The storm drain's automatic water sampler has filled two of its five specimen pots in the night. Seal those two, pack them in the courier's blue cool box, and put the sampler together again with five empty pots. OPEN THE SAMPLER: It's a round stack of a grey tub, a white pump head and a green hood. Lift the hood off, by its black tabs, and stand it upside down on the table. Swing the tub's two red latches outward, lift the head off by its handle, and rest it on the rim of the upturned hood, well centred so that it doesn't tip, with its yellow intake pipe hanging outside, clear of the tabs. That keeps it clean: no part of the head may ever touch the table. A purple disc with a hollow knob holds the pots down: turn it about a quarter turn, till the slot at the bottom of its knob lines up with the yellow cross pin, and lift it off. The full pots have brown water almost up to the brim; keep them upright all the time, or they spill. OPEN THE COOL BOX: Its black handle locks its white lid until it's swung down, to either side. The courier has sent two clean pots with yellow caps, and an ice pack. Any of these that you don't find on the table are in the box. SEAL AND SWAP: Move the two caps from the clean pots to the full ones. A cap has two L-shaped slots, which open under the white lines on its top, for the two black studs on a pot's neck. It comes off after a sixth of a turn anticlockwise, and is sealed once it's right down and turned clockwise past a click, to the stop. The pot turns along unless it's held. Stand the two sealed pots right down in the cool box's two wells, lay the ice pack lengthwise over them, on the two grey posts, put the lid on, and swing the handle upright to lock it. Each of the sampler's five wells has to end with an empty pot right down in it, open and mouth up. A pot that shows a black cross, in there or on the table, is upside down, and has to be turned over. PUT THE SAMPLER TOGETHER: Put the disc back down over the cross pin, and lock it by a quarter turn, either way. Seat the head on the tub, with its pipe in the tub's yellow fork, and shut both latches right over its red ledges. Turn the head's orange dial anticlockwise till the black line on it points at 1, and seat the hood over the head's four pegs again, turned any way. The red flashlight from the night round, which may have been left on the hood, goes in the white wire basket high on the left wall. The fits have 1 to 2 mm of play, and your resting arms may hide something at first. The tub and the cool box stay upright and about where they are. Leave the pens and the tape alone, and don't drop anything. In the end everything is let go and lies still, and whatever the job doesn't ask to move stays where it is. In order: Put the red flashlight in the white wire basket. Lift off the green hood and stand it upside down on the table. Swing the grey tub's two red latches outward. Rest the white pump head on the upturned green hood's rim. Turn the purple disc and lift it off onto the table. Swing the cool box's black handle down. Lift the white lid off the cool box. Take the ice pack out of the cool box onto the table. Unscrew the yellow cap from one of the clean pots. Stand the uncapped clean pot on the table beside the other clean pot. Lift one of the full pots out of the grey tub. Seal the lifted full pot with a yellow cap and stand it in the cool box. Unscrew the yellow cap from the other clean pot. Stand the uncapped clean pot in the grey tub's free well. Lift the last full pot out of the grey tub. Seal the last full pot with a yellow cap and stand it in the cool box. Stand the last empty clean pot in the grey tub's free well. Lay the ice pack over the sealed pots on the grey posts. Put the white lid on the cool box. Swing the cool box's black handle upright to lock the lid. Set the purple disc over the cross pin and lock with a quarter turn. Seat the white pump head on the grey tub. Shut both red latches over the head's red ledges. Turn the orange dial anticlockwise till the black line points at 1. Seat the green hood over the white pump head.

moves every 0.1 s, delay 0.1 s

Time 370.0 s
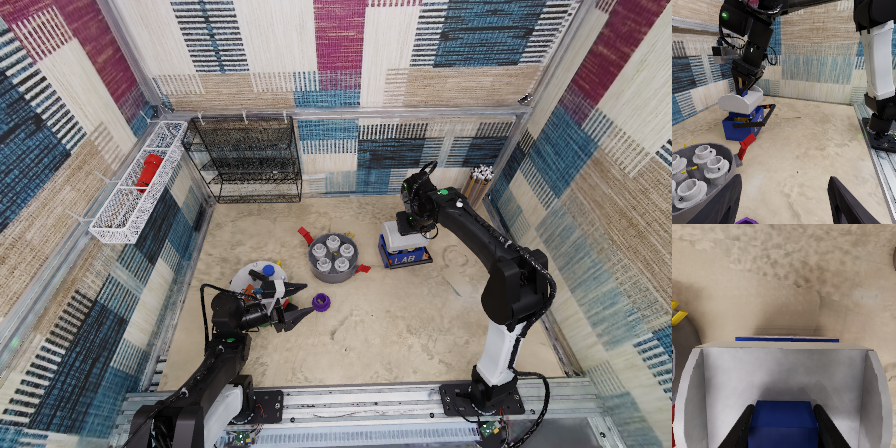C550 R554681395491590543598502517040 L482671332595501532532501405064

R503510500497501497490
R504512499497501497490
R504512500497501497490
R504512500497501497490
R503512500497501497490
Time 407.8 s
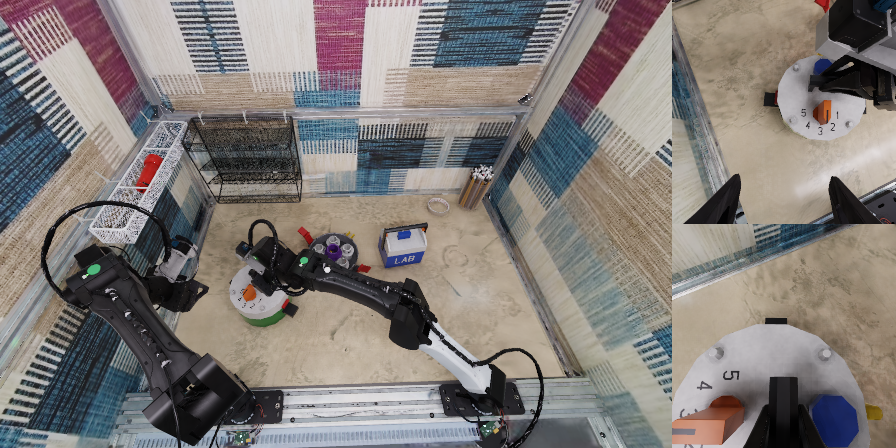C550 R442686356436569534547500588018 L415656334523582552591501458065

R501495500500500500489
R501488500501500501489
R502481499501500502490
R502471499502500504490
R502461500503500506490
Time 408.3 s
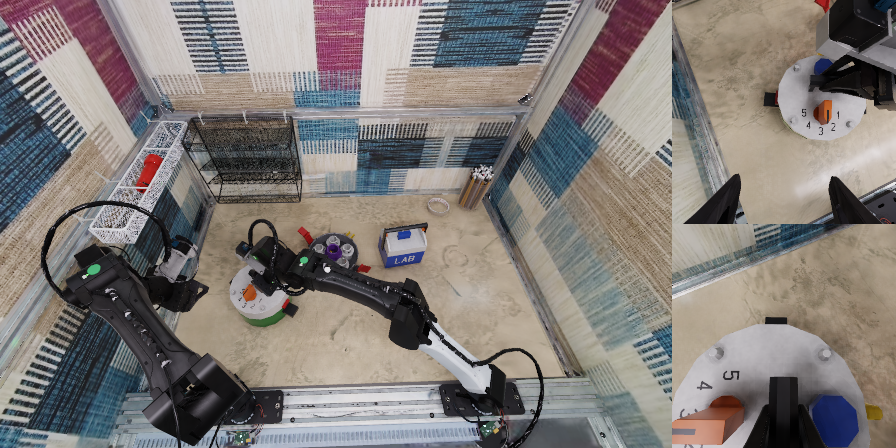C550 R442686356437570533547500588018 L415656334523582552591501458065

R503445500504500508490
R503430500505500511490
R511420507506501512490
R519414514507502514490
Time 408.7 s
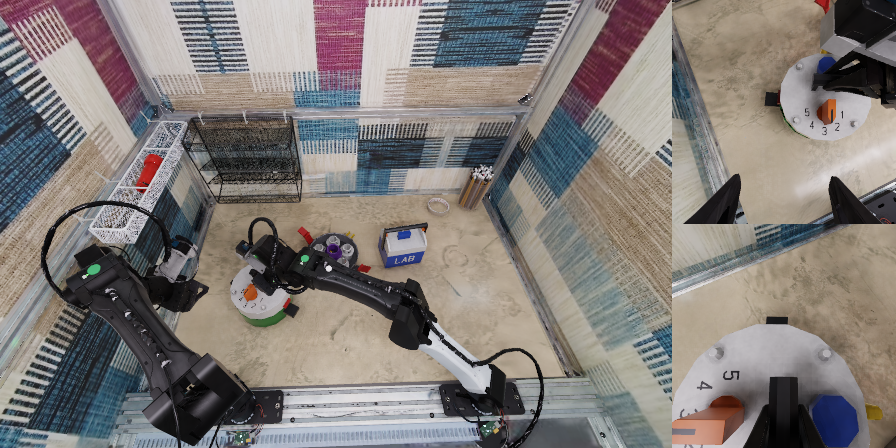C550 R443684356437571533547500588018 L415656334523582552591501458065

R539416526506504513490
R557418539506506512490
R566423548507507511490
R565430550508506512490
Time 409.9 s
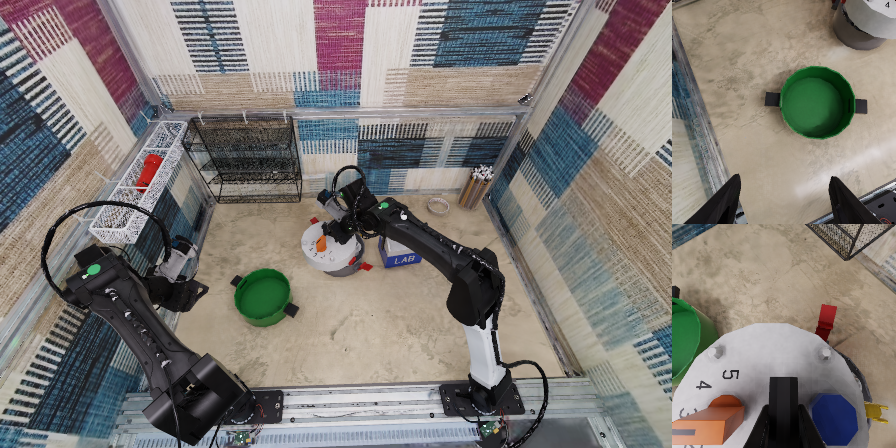C550 R495674388444573538560504580018 L415656334523582552591501458065

R507483511510501505490
R506486512509502505490
R505487512508502504490
R505488512507502504490
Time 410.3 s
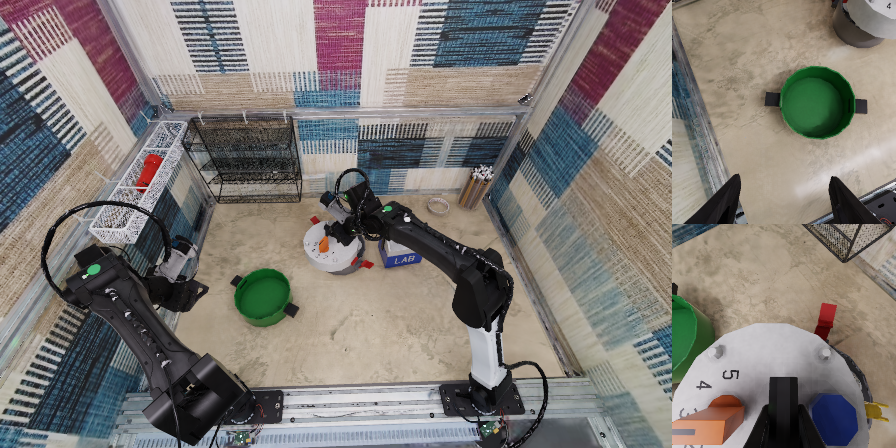C550 R496675388442571540559503581018 L415656334523582552591501458065

R505487511506502503490
R504486509506502504490
R501485506505501504490
R498484504505501504490
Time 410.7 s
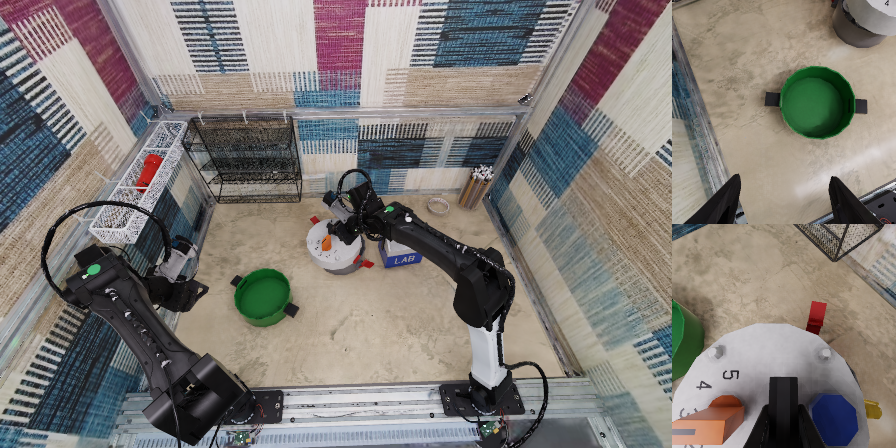C550 R498676390444571542560500580018 L415656334523582552591501458065

R497482502504500505490
R497482502504500505490
R497483502504500505490
R498483501504500504490
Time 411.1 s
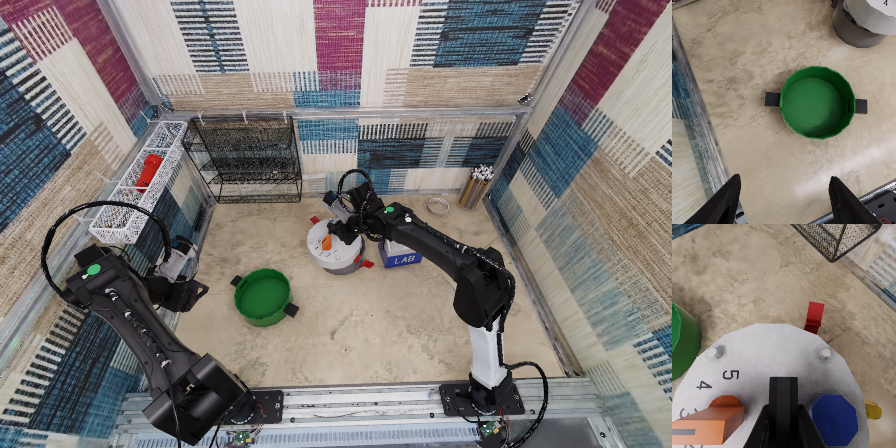C550 R498676391444570543560499580018 L415656334523582552591501458065

R498484500503500504490
R499484499502500503490
R499484499502500503490
R499485500502500503490
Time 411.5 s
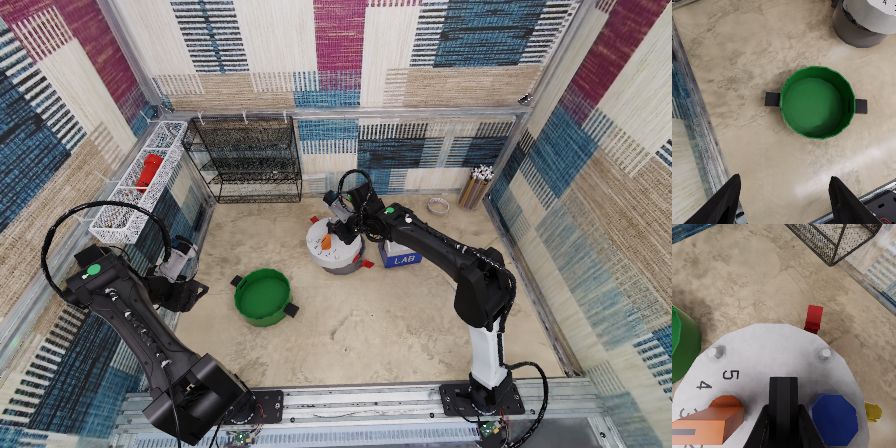C550 R498675391443569544561499580018 L415656334523582552591501458065

R499489500
R499494501
R499498501
hold
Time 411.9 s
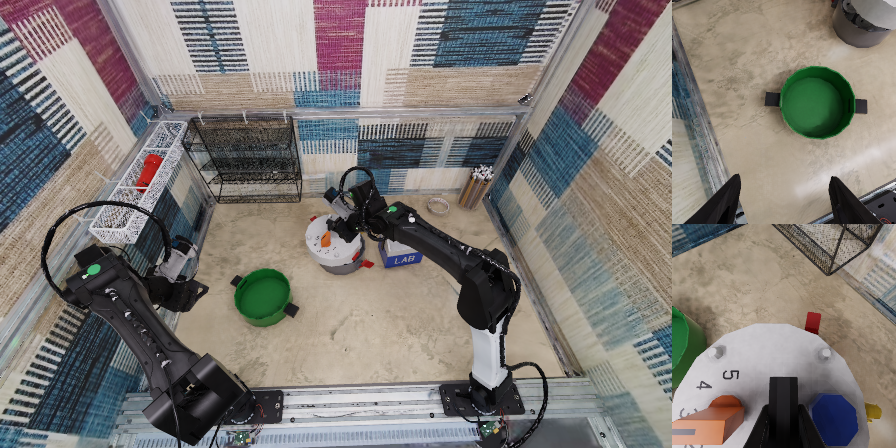C550 R497672390441567545560500580018 L415656334523582552591501458065

hold
R509497512500506499490
R518494523500513499490
R522503527500515499490
R523518528499516498490
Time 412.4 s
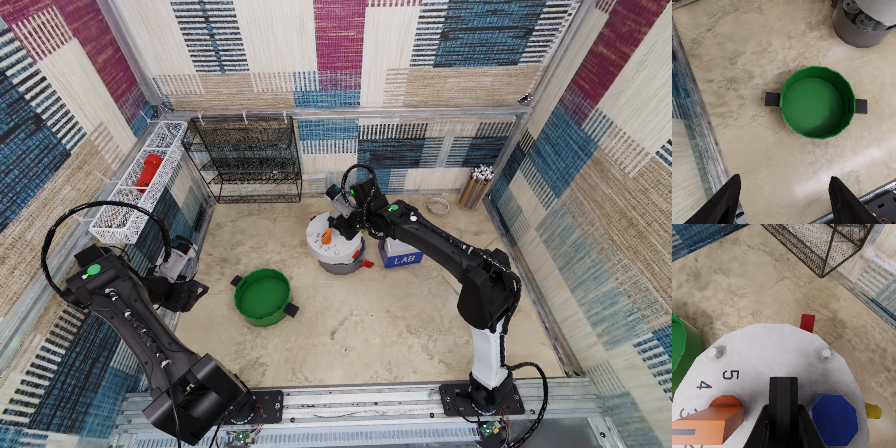C550 R499670393442566548564500577018 L415656334523582552591501458065

R516533519498511497490
R509541511498507497490
R504541506497504496490
R501535505498503497490
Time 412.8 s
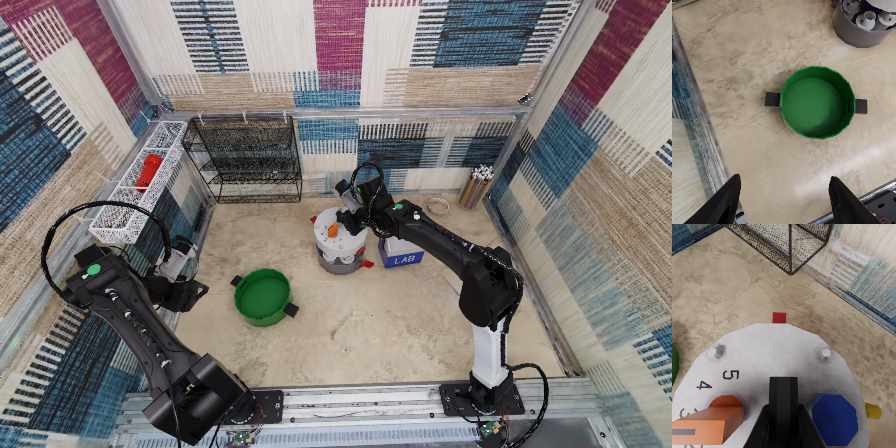C550 R505673398447566554572500570018 L415656334523582552591501458065

R500525506499502498490
R500525506499502497490
R500524504499502497490
R500523504499501497490
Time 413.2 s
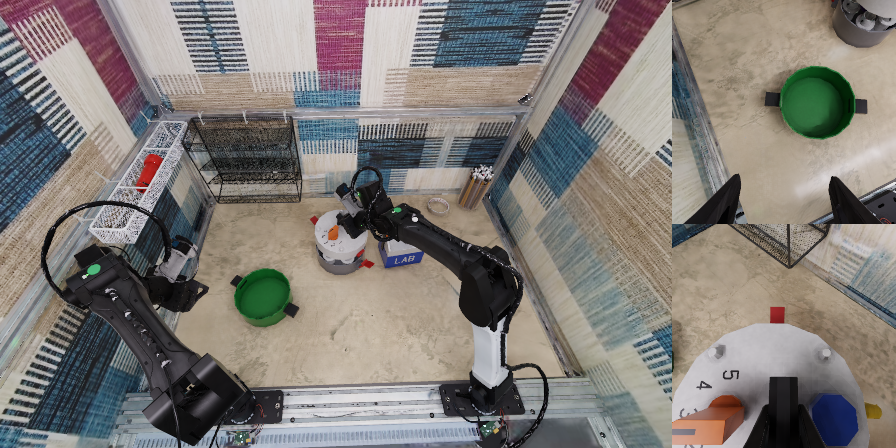C550 R505676398448566554572500569018 L415656334523582552591501458065

R500523504499501497490
R500521504499501497490
R499520504499501497490
R500520504499501497490
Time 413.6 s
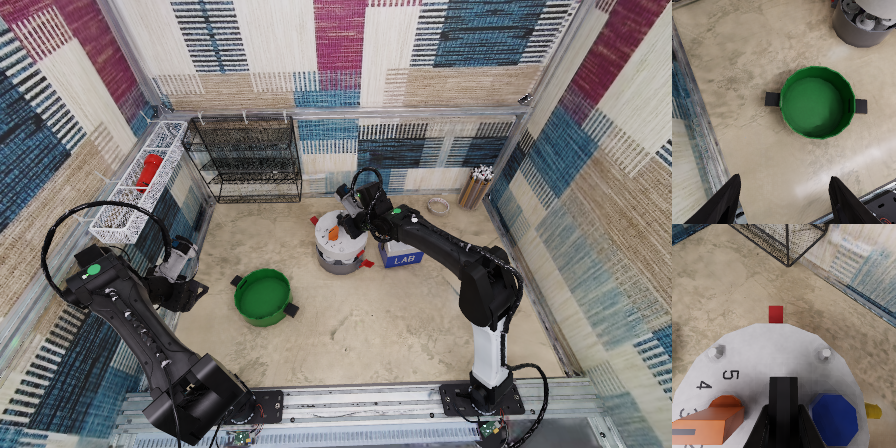C550 R505676398448566555573500569018 L415656334523582552591501458065

R499519503499501497490
R499518502498500497490
R499513501
R500505499
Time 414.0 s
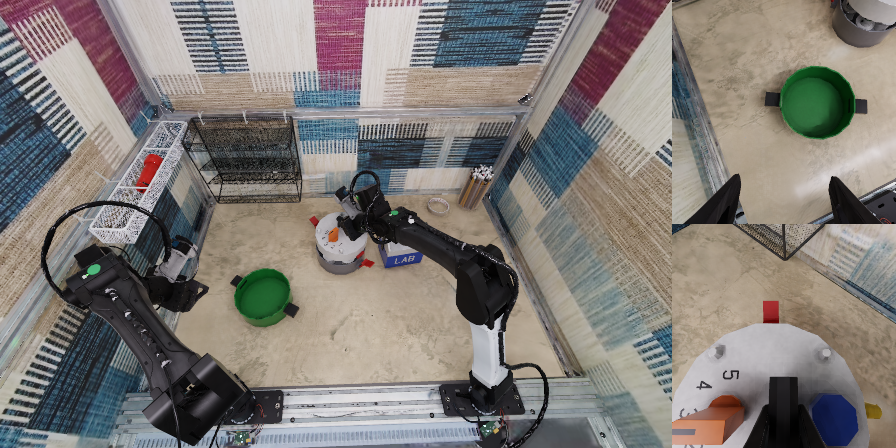C550 R505681400450567555573500568018 L415656334523582552591501458065

R500498499
R501495498
R501495498
R501495499
R501496499
R501495499
R500495499
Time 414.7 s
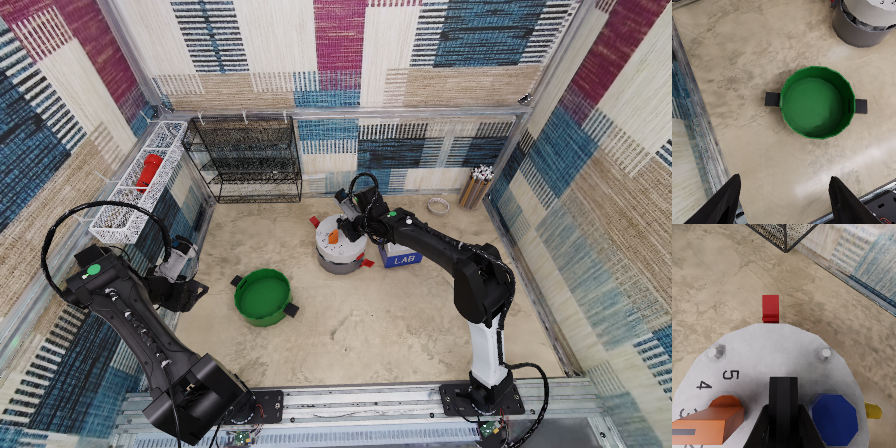C550 R505683400450568554573499568018 L415656334523582552591501458065

R500496499
R500496499
R500497499
R500497499
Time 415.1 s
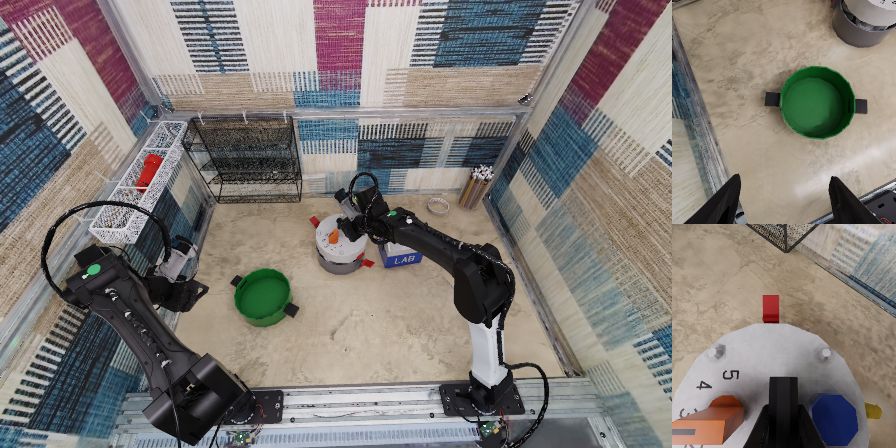C550 R505682400451568554573499568018 L415656334523582552591501458065

R500497499
R500497499
R500498499
R500498499
hold
R500499499
R499500498
R499501497
R499501497
R500501498
hold
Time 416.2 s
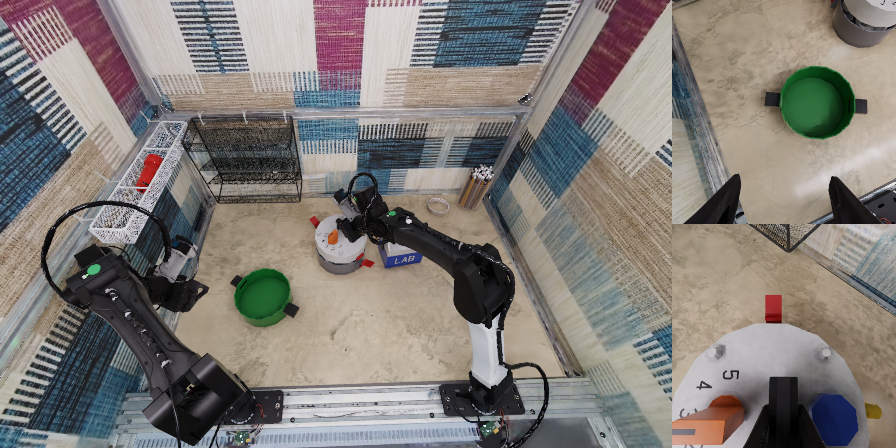C550 R504682399451569553573499569018 L415656334523582552591501458065

hold
hold
R501503500499501501490
R500506500
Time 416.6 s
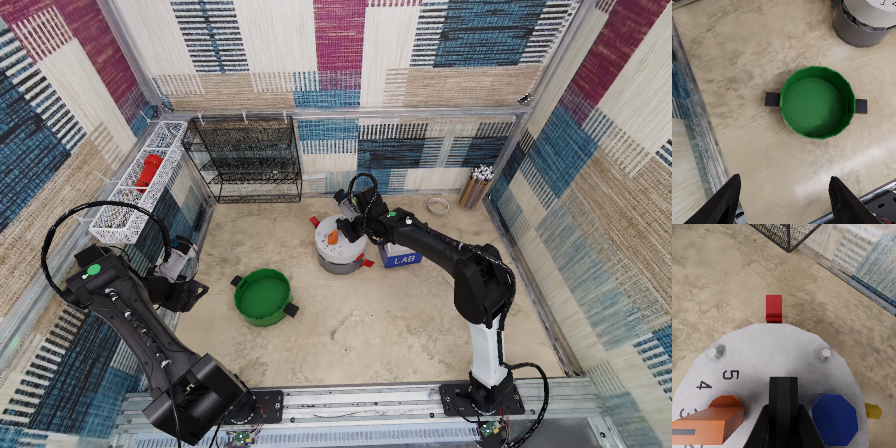C550 R504682399450568553573499569018 L415656334523582552591501458065

R500510501498501500490
R500513500497500499490
R500514500497500499490
R500515501497500499490
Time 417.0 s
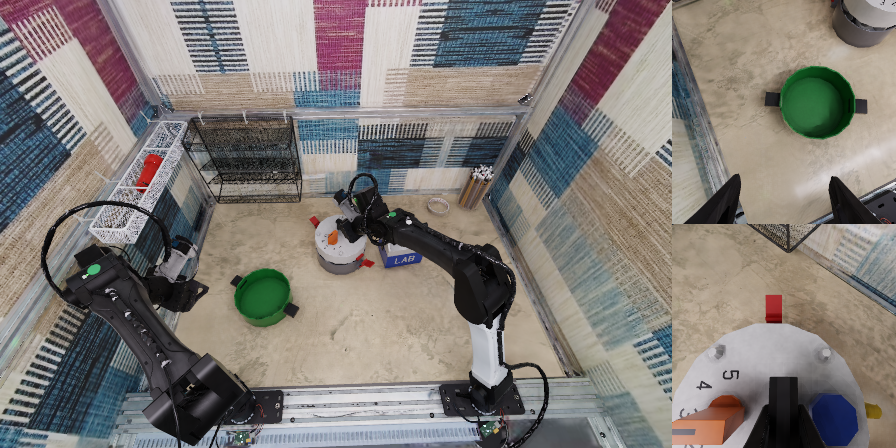C550 R504682399450568554573499568018 L415656334523582552591501458065

R500515501497500499490
R500515502497500500490
R500516502497500500490
R500515502497500500490
R500515502497500500490
R500515502497500500490
R500515501
R499514501
R499513501
R500511501
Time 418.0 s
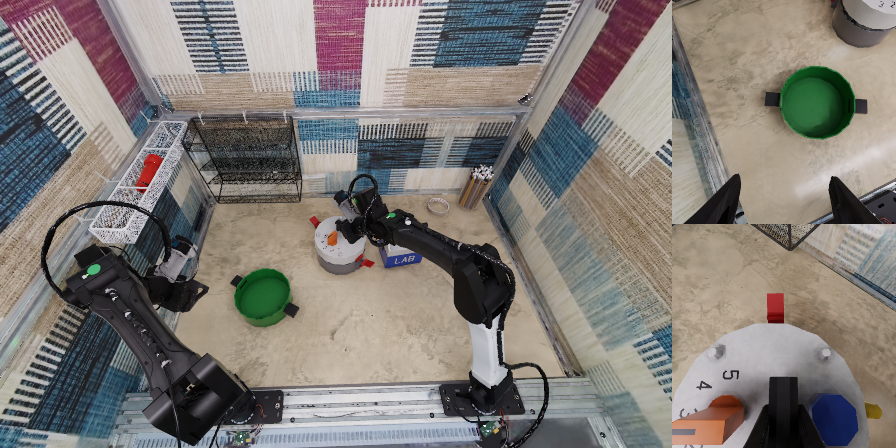C550 R504684399450568553573501568018 L415656334523582552591501458065

R500507501
R500502500
hold
hold
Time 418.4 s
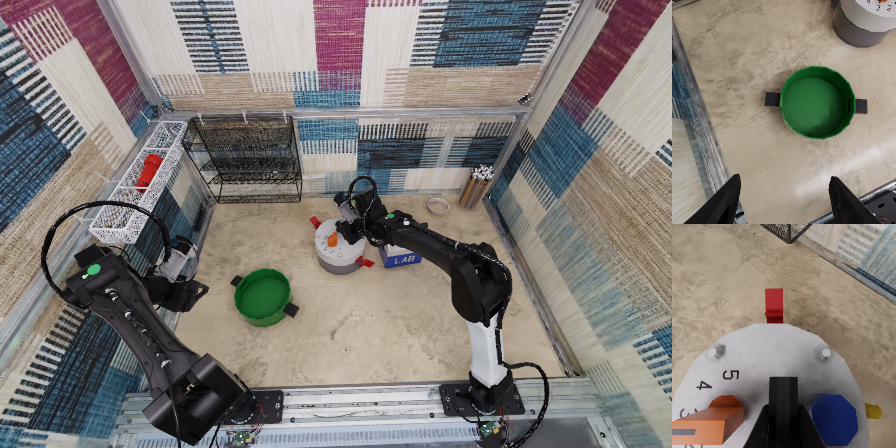C550 R504686399450569552573501568018 L415656334523582552591501458065

R500494499501500500490
R500486499502500501490
R501476498504500502490
R502466498505500503490
R502450498505500503490
R502433498505500503490
R502418498505500503490
R503412497506500503490
R504416494505500503490
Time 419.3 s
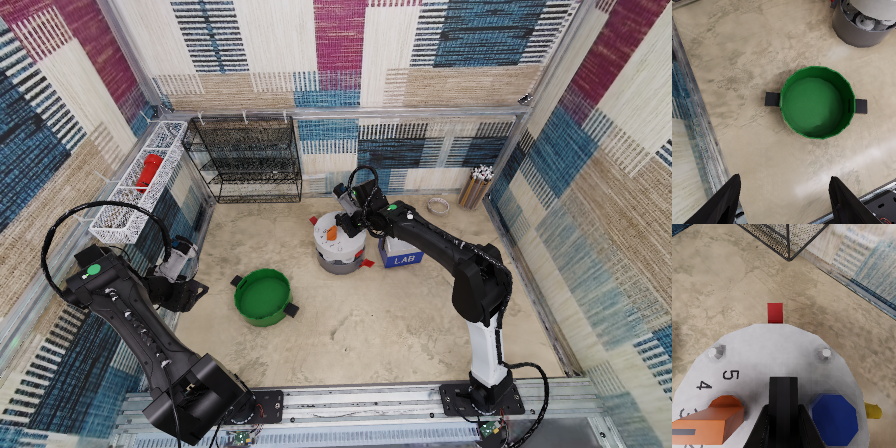C550 R503675400449568553573501568018 L415656334523582552591501458065

R505425490503500501490
R508445478 L508503506499502501500
R510466470498499497490 L516506512499504501500
R512490455495498495490 L535514525498509502500
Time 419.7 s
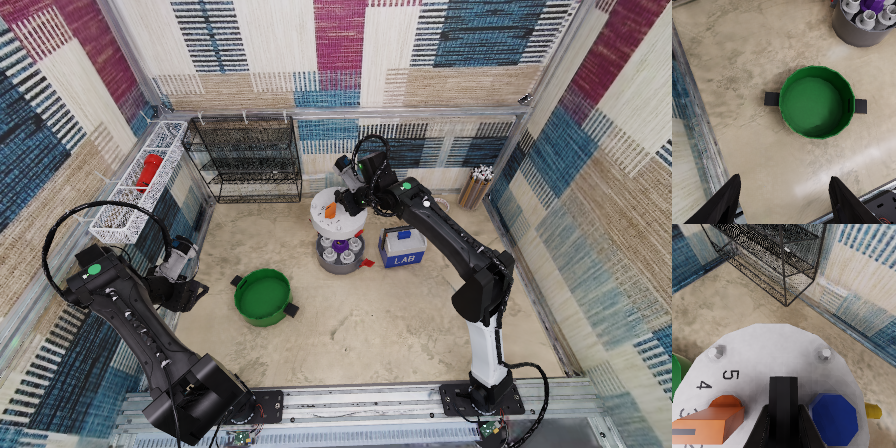C550 R504652400446563557573501568018 L416657335524582551590500457065

R513489443496497496490 L546519535499512504500
R514478437500497498490 L553521543500513506500
R514465439504498501490 L552522548501511507500
R513463444506499503490 L550521553502510507500
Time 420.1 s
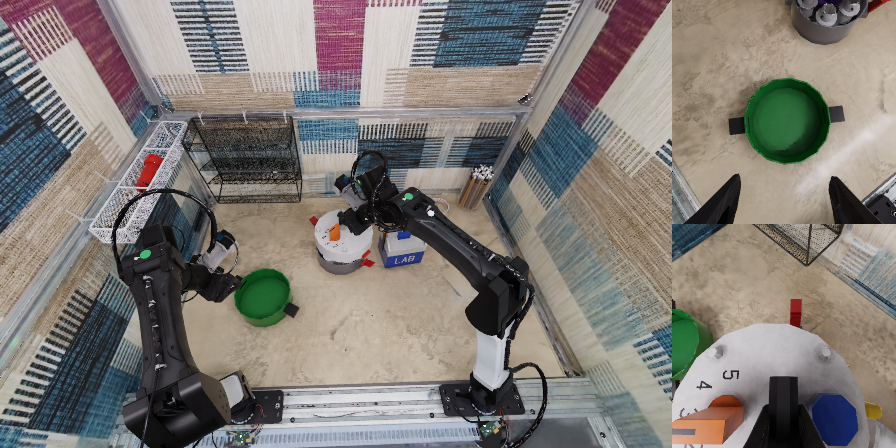C550 R506658384449573547570503572018 L435664343533585541579499439065

R514469446505499503490 L549523557502509507500
R520477446504500502490 L550525559502509506500
R525482443504501502490 L552523559504510506500
R529484448505502502490 L554518561505512506500
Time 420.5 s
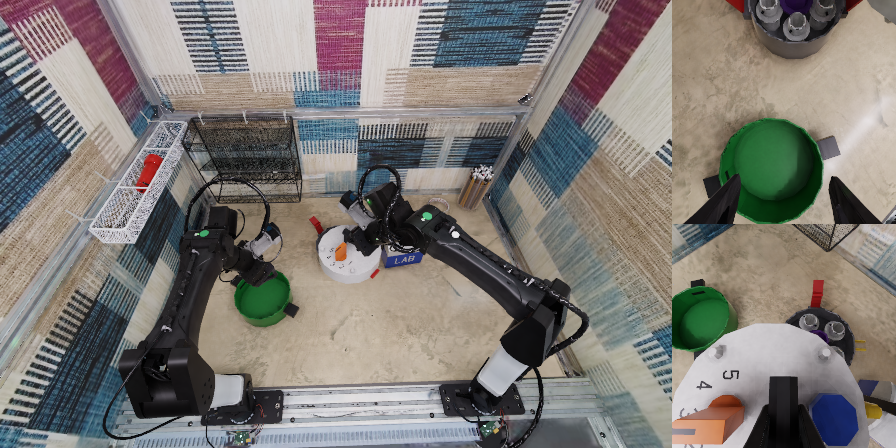C550 R510656365448573544567503574018 L454675356536589530566499425065

R529483455506502503490 L557513563507513505500
R524482469507503503490 L559513563507514504500
R520485478506503503490 L560516559506514504500
R514486485505503503490 L561517557505515504500
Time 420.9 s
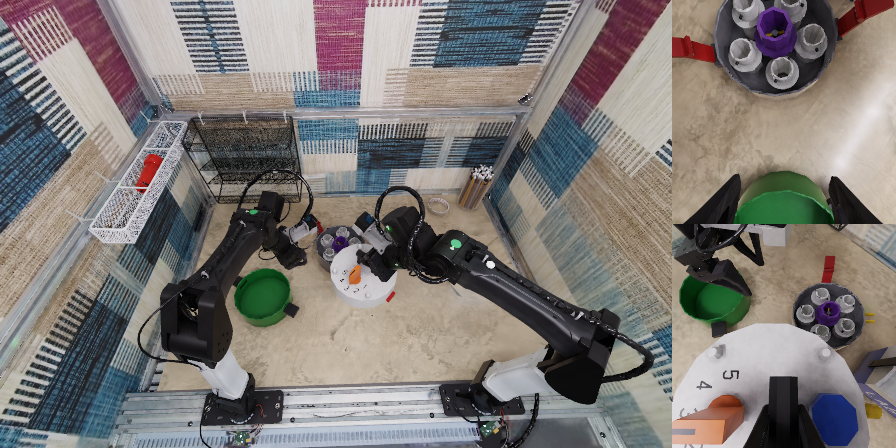C550 R518655350447573544566503575018 L474683373536590523552501415065

R512488489505502502490 L562518555504516504500
R509486492505502502490 L553515545503515504500
R508486494505502502490 L543514533502513504500
R506486496505502502490 L529511520500510504500
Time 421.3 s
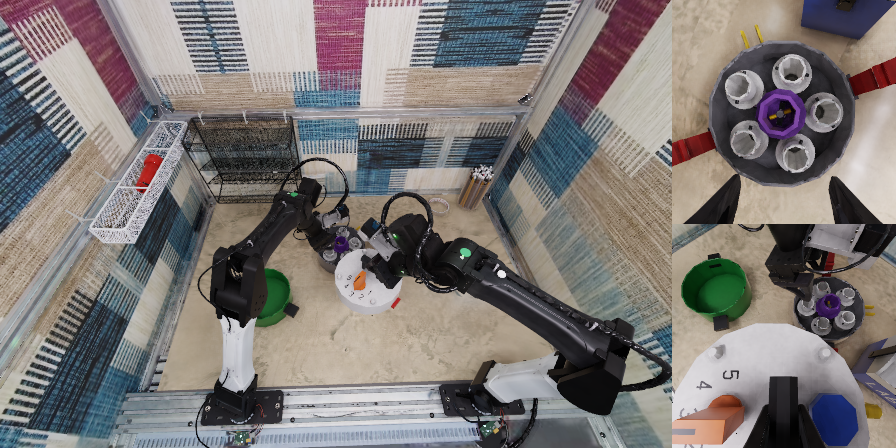C550 R520656346447573544567503574018 L494690390537591519538504408065

R506487496505502502490 L521508515500508504500
R505487497505502502490 L515507510500507503500
R505486498505501502490 L512507506500506503500
R505485499505501502490 L509506503500504503500
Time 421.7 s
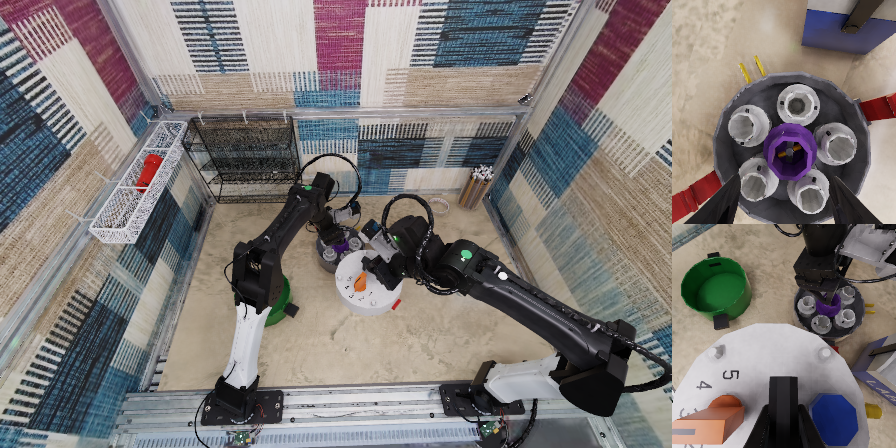C550 R521656346448573544567503574018 L500692396537591516531505405065

R505485499505501502490 L508505503500503502500
R504486499504501502490 L506504502500503502500
R502490499503501502490 L505504502
R501495500 L504504501
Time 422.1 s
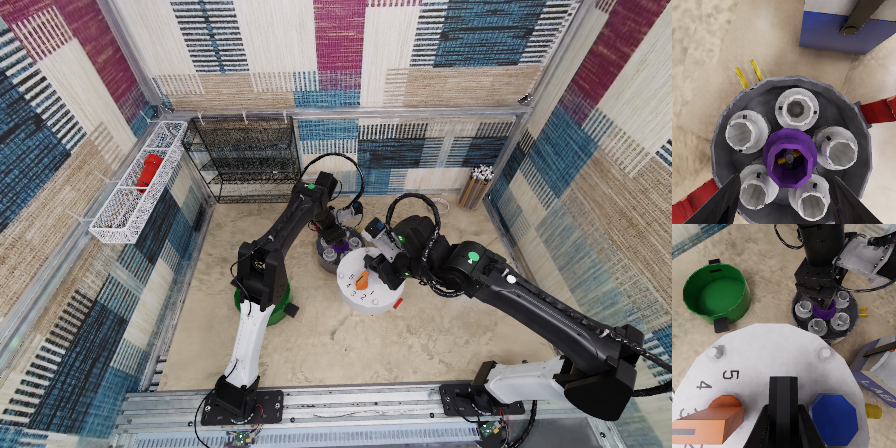C550 R522653345447570547568502574018 L502692396536592515529504404065

R499499501 L504504501
L505503502
L505503503
L504503502
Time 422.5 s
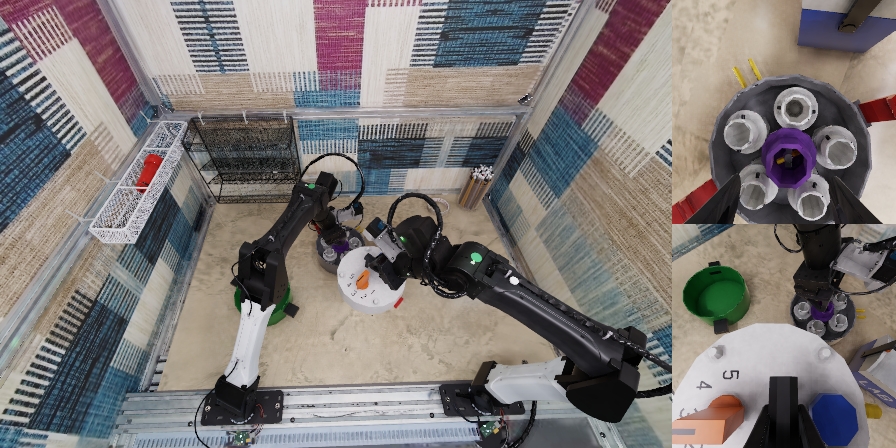C550 R522652345447570548568501573018 L502693396536592514528504404065

L502502501
hold
hold
hold
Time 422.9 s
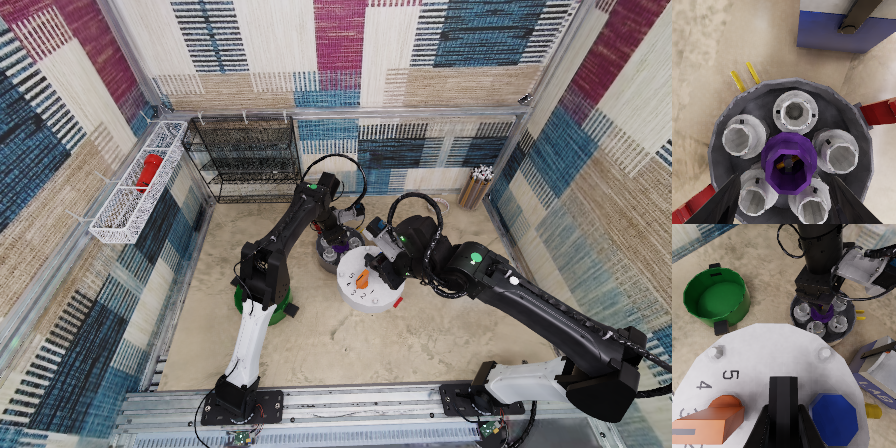C550 R522652345447569548568501573018 L503693396535592514527505404065

L500500502500492499500
L500500502500484498500
L500500501499467497500
L501491502501453496500
L502475507505442494500
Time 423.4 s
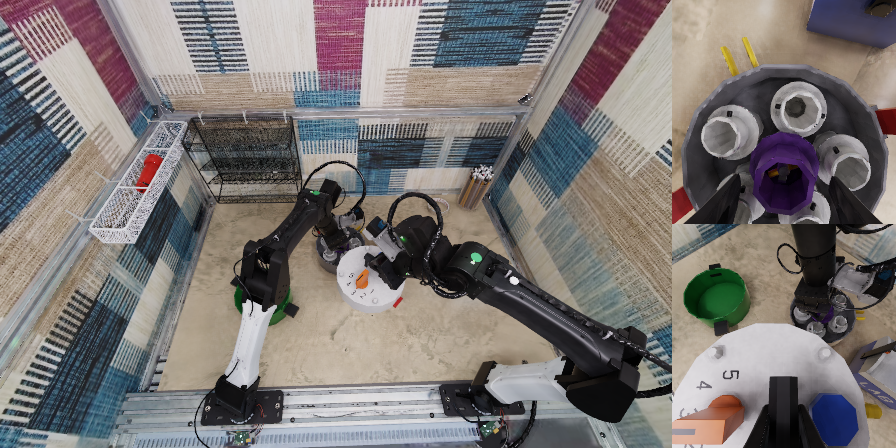C550 R522652346447569548568502573018 L502700395530594514543500410065

L503471511507436493500
L500475512506441493500
L496480512505447494500
L492482510504458495500
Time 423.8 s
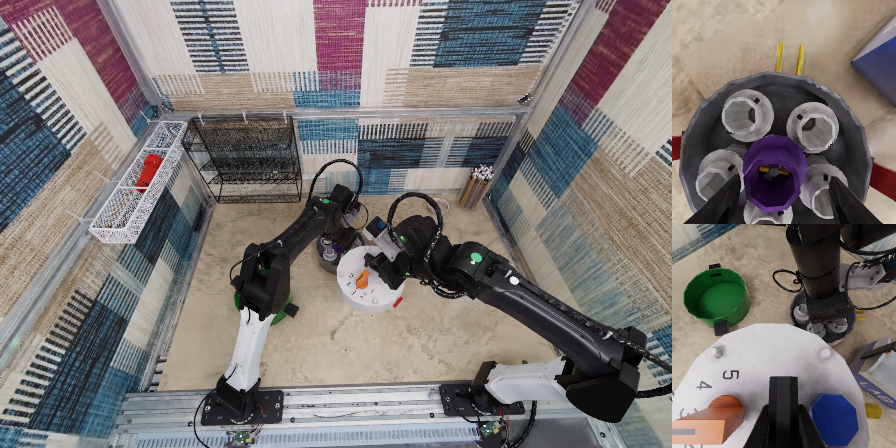C550 R522652346447569548568502573018 L505698395520593530582501443065

L492482508504467496500
L494482506504476496500
L496483505504483497500
L497485503503489498500
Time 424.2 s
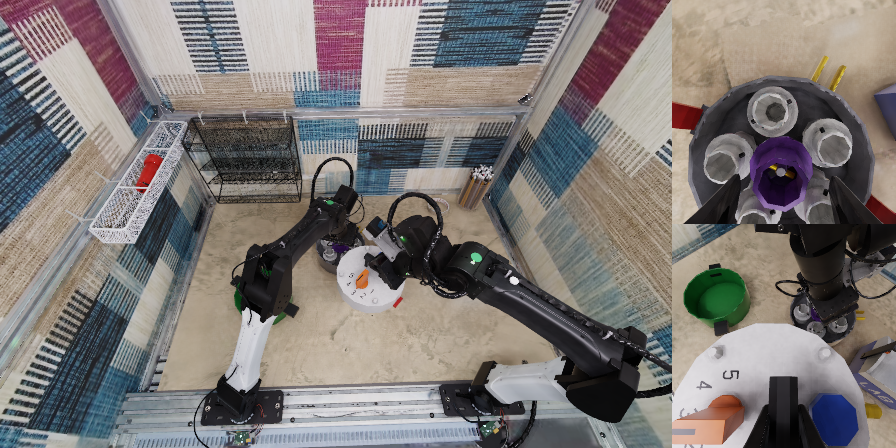C550 R522652346447569548568502573018 L503697396512593535595499469065

L497486503503492498500
L497486503503495499500
L497488502503496499500
L498488502503497499500
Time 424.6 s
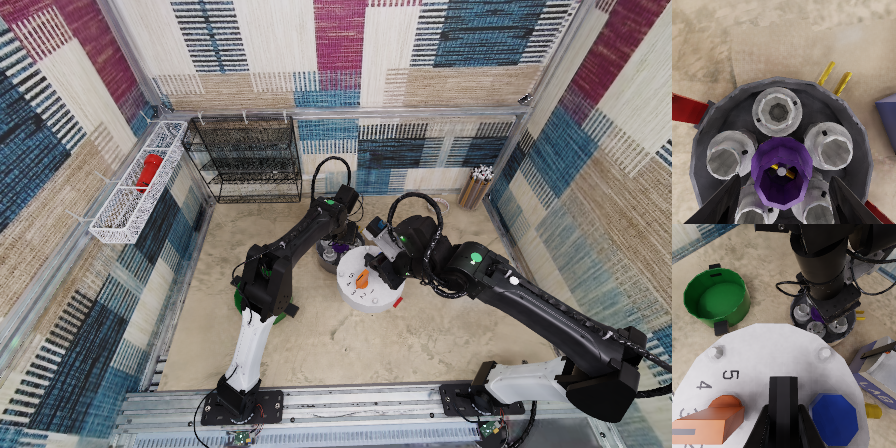C550 R522652346447569548568502573018 L503696396511593536597499474065

L498488502503497499500
L499488502503498499500
L500489501
L500489501
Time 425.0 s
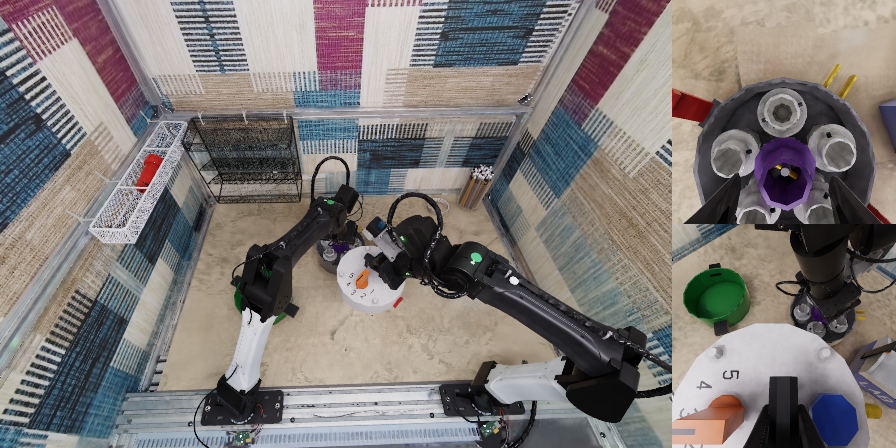C550 R522652346447569548568502573018 L502696397510592537597499477065

L501491501
L501496500
hold
L501502500
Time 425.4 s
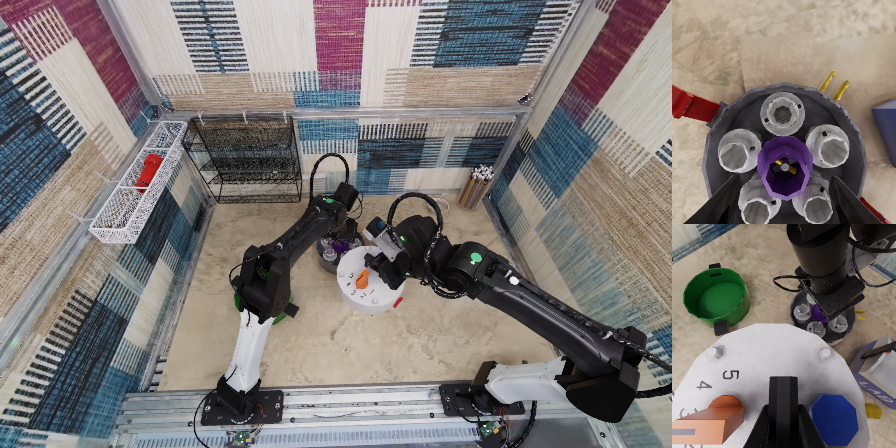C550 R522652346447569548568502573018 L502693397510591539597499477065

L500502500
L500502501
L500502501
L500502500
L500502500
L500502500
L500502500
L499502500
L499502500
L499502500
L500502500
L500502500
L500512499497501502500
L500522498495501503500
L500526498495501503488
L500529498494501504488
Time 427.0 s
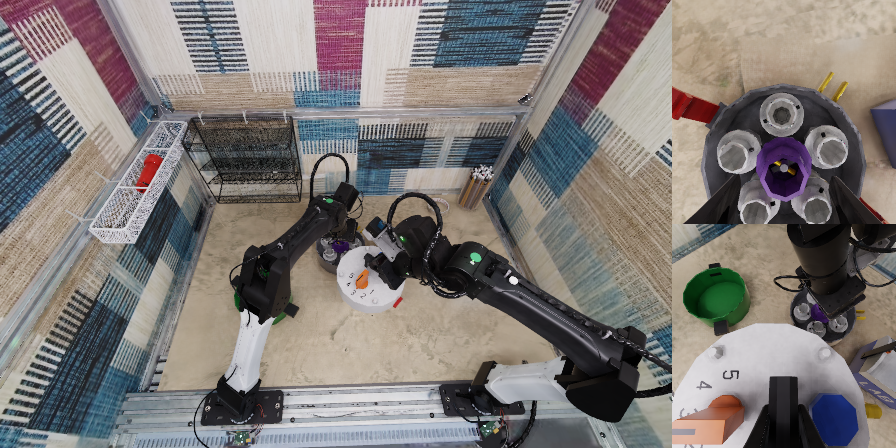C550 R522652346447570548568502573018 L503693397511591539597499477063

L500526497495501503494
L500523498495501503500
L500519498496501502495
L500518498496501502495
